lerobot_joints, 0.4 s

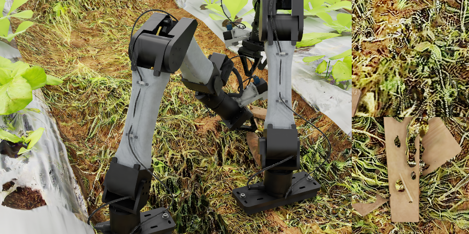R joints -24 123 116 -85 -6 -57, 377 -326 141, 2 11 -99, 54 -84 -9, 75. L joints -51 116 67 -5 32 35, 228 -243 48, -9 -73 -68, -99 13 0, 0. Camera -835 407 763, 81 -33 -49, -38 -93 0
{"right_j1.pos": -24.0, "right_j2.pos": 122.5, "right_j3.pos": 115.7, "right_j4.pos": -85.0, "right_j5.pos": -6.4, "right_j6.pos": -56.5, "right_grip.pos": 82, "left_j1.pos": -51.1, "left_j2.pos": 115.9, "left_j3.pos": 67.4, "left_j4.pos": -5.0, "left_j5.pos": 32.0, "left_j6.pos": 35.4, "left_grip.pos": 0}

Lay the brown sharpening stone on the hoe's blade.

{"right_j1.pos": -24.5, "right_j2.pos": 121.1, "right_j3.pos": 117.6, "right_j4.pos": -85.0, "right_j5.pos": -7.0, "right_j6.pos": -56.8, "right_grip.pos": 82, "left_j1.pos": -51.0, "left_j2.pos": 116.4, "left_j3.pos": 66.6, "left_j4.pos": -5.6, "left_j5.pos": 31.1, "left_j6.pos": 35.5, "left_grip.pos": 0}
